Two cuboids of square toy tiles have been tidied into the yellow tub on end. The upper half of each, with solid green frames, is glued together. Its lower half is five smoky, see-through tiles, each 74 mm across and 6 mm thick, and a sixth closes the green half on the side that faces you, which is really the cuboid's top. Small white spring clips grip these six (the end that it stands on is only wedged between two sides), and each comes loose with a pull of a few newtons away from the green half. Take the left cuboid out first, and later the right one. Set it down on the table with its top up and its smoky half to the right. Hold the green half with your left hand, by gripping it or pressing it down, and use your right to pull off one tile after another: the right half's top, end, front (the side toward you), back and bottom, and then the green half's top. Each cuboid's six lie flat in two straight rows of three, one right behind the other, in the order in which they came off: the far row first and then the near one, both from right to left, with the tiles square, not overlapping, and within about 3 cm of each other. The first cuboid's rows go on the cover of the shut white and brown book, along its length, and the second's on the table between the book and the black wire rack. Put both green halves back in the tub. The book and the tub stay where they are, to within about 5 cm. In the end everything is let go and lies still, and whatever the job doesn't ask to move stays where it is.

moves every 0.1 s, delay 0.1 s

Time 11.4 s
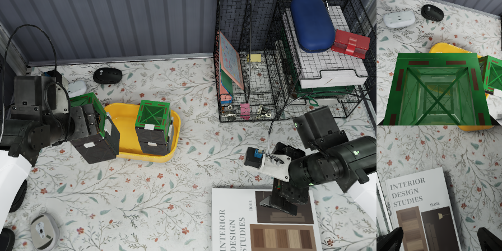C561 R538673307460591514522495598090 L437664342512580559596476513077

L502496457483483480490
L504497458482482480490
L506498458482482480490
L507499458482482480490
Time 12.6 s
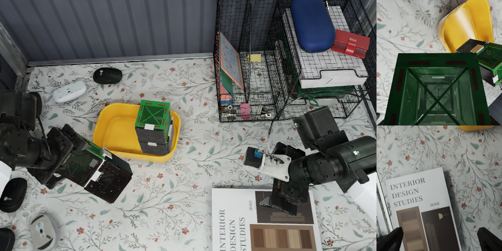C561 R538673307460591514522495597090 L437670320529590532557457570077

L522512454476482477490
L525512455476482477490
L526512456476482476490
L528513458476481476490
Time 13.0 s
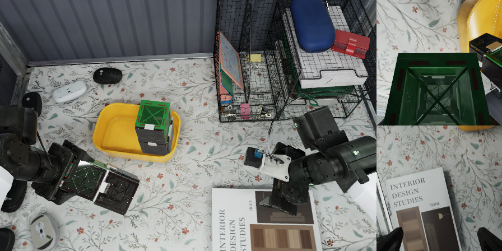C561 R538673307460591514522495597090 L440676313538590523538462584077

L530514460476481476490
L532515462476481475490
L534515465477481475490
L535518467477481475490
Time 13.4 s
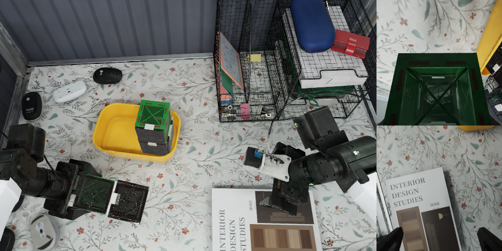C561 R538673307460591514522495597090 L445684305548586516518473594077

L534519469478482476490
L531521474481485478490
L527523479484487481490
R492501499500499500500 L521519483488491484490
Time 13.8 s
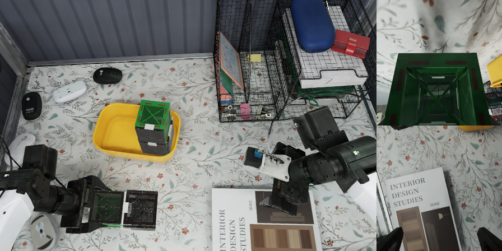C561 R538673307460591514522495597090 L450695300557581513500485599077

R484501497500498501500 L517515485490494487490
R472502495500497501500 L515504487491496488490
R466502495501497501500 L514498487490498489490
R461503495501497501500 L513494484490498489490
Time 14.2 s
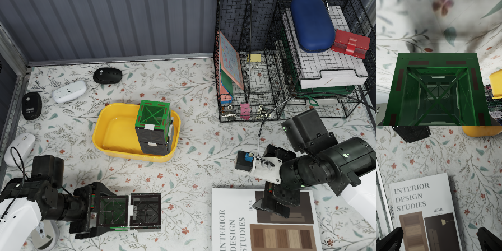C561 R531674305459591511517495598090 L452702300559579516494485599077

R461502497501498501500 L513493482489499489490
R460501498501499501500 L513493480488499489490
R459499500501499502500 L513493479488499489490
R458497501502499503500 L512493479488499490490
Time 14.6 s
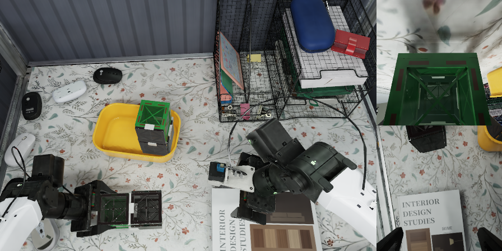C561 R518676301460591507510496599090 L452702301560578516493485599077

R458496501502499503500 L510495480489499492490
R458497500502499503500 L507496483490500494490
R457496500502498503500 L505497487493500496490
R457497499502498503500 L503498491495500498490
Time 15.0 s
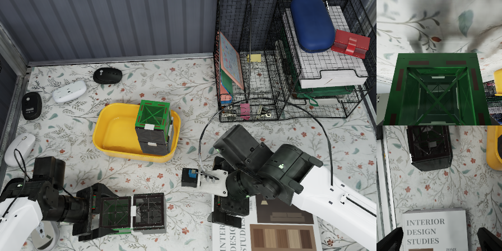C561 R505677299459591505505497600090 L455701297565575512492492599077

R456497499503498503500 L501499495
R456497499502498503500 L500504499
R456497499502497503500 L499508503502500501490
R456497499502497503500 L499512504
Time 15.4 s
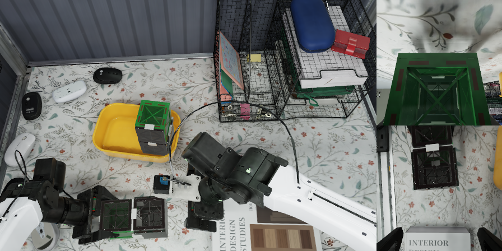C561 R492678296458591503499496600090 L455701295567574509491496600077

R457498498502497503500 L499514505
R457499497502497503500 L499514504502500501490
R460499498502497503500 L499513504
R470499500502499503500 L499509504
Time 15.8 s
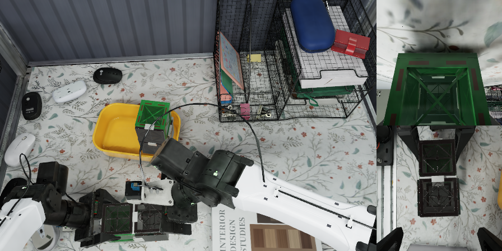C561 R478679294457590501494496600090 L456705294567574508491497600077

R479505502502500503500 L498507504
R486510504502500503500 L497507504
R487513504502500503500 L497507503
R490517503 L497507503
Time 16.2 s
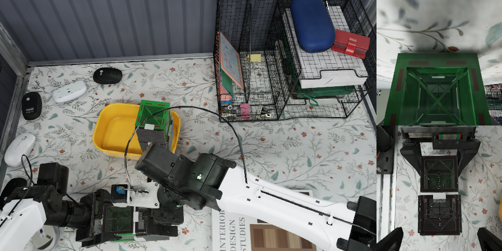C561 R472680294455589502492494600090 L456705295568573509491496600077

R494518502 L497507503
R496516502 L497507502
R498514502 L496507502500501503490
R499513501500500500500 L496506502500501503490
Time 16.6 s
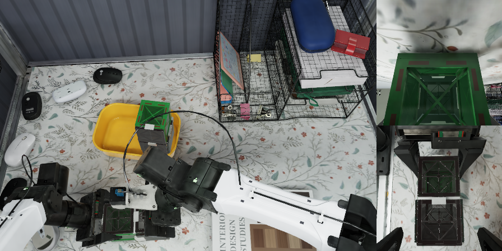C561 R471684294454589502492494599090 L456705295568572509491496600077

R500514501 L496506501500500503490
R499512501 L496506501500500504490
R499510501 L496506501500500504490
R499508502 L496506501500500504490
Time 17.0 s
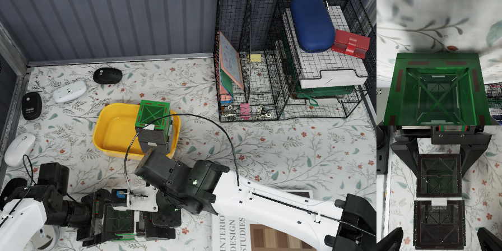C561 R471686294454589502492494600090 L457705295569572509491496600077

R499506501 L495506501500500504490
R500506501 L495506501500500504490
R500507501 L495506501500500504490
R500506501 L495506500500500504490
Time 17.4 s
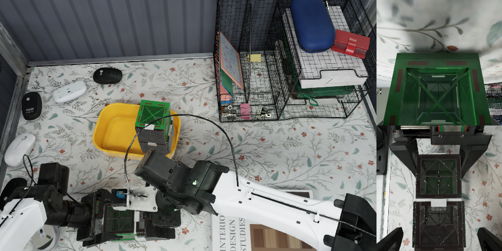C561 R470687294454589502492494599090 L457705295569572509491496600077

R500504501 L495506500500500504490
L495506500500500504490
L496506500500501504490
L496506500500501504490
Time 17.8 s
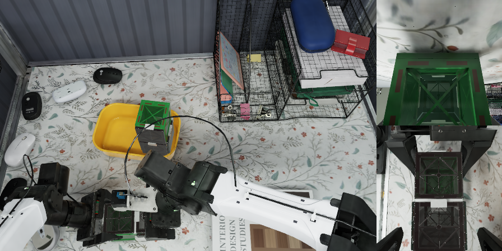C561 R470688294454589502492494600090 L457705295569572509491496600077

L496506500500500504490
L495506500500500504490
L495506500500500505490
R501504500500500499500 L495506500500500505490
R502509499 L495506500500500505490
R502509499 L495505501500500504490
R501509499 L495505501500500504490
R499507500501500499500 L495505501500500504490
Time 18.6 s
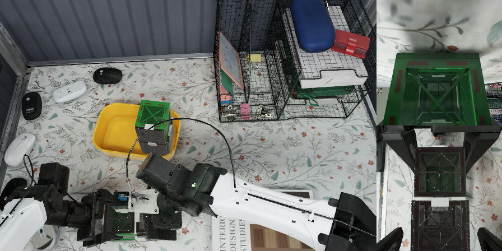C561 R471690293455590501492495600090 L457705295569571509492496600077

R498508500 L495505501500500504490
R499509500 L495505501500500504490
R499511500 L496505500500500504490
R499509500 L496505500500500504490
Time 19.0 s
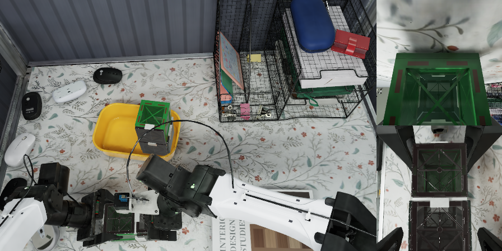C561 R471693293456590501492495600090 L457705295569571509492496600077

R498505500 L496505500500500504490
R498502500 L495505501500500504490
L495505501500500504490
L495505500500500504490
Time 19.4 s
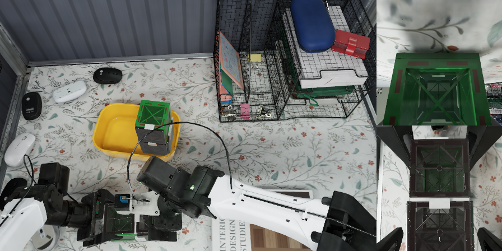C561 R471694293456590501492495600090 L457705295570571509492496600077

L496505500500500504490
L496505500500500504490
L496505500500500504490
L495505501500500504490
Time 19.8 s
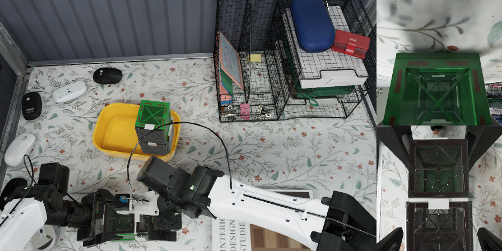C561 R471694294456590502492494600090 L457705295570571509492496600077

L495505501500500504490
L495505501500500504490
L495505500500500504490
L495505500500500504490
L496505500500500504490
R500500500500500500475 L496505500500500504490
R500500500500500500475 L496505500500500504490
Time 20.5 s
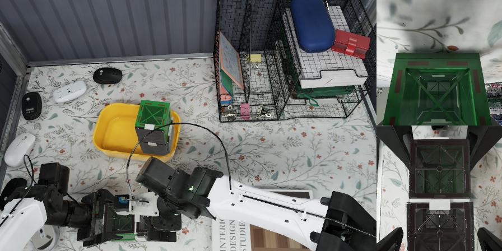C561 R471694293456590502492494599084 L457705295570571509492496600077

R500500500500500500487 L495505500500500504490
R500500500500500500492 L495505500500500504490
R500500500500500501492 L495505500500500504490
R500500500500500501492 L496505500500500504490
R509495501 L496505500500500504490
R517490503 L496505500500500504490
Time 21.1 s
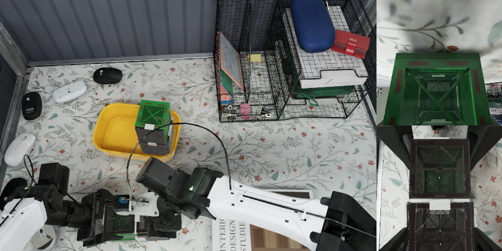C561 R471694293456590502492494599074 L457705295570571509492496600077

R527486503 L495504500500500504490
R536482502498500500490 L495504500500500504490
R547479501 L495504500500500504490
R550476499497500500490 L495504500500500504490
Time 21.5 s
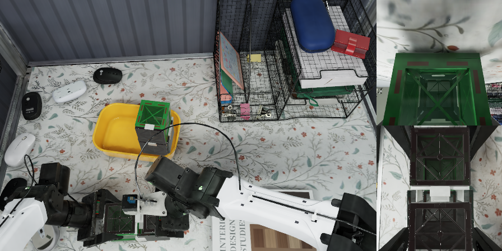C561 R477694294456590502492494600074 L457705295570571509492496600077

R548480496497499501490 L495504500500500504490
R546485496496499501490 L495504500500500504490
R546492497497499501490 L495504500500500504490
R546494497497499501490 L496504500500500504490
